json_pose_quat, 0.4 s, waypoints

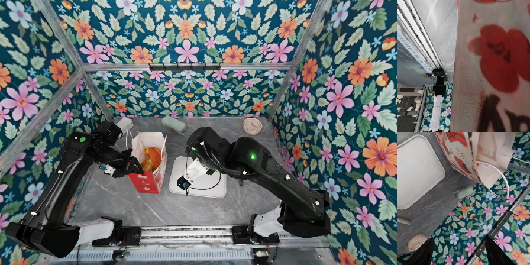R 193 -47 389, 58 40 -71, 36 66 66, 62. L 186 171 279, 1 -55 -83, 100 -2 3, 6. Camera -115 -55 884, 63 -1 -77, -1 -100 0
{"right": {"position": [0.193, -0.047, 0.389], "rotation": [0.231, 0.282, 0.881, 0.301], "gripper": 0.062}, "left": {"position": [0.186, 0.171, 0.279], "rotation": [0.210, 0.688, 0.667, -0.197], "gripper": 0.006}}

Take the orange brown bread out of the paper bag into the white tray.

{"right": {"position": [0.202, -0.059, 0.381], "rotation": [0.286, 0.294, 0.880, 0.239]}, "left": {"position": [0.192, 0.156, 0.290], "rotation": [0.186, 0.788, 0.576, -0.110], "gripper": 0.000}}
